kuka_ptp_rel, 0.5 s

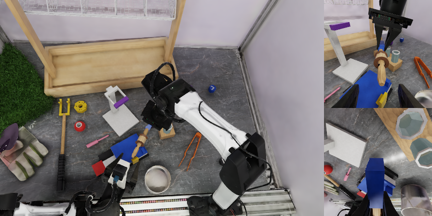R joints 35 105 90 -68 -14 62, 283 -63 135, -2 27 -96, -47 -85 -23, 17. L joints -89 83 19 51 -63 -12, 154 11 141, 89 -42 -15, -43 -90 -2, 55. Camera 5 -6 865, 42 -13 -90, -6 -99 11

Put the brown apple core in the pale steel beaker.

R: GRIP(0.0)
L: PTP_REL {A1 8.40, A2 7.61, A3 3.75, A4 6.78, A5 9.49, A6 3.47}
L: GRIP(55.8)
